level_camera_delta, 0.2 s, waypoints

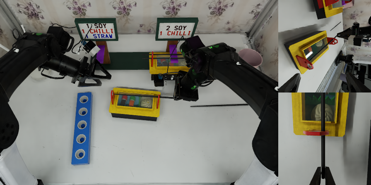R 136 619 331, -28 96 1, 7 1 100, 6. L -128 551 361, 83 55 -7, 53 -82 -22, 80. Camera 717, 0 87 49, 100 0 0

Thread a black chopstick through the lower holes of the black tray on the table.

R502502501501500500494 L500500500499500499499
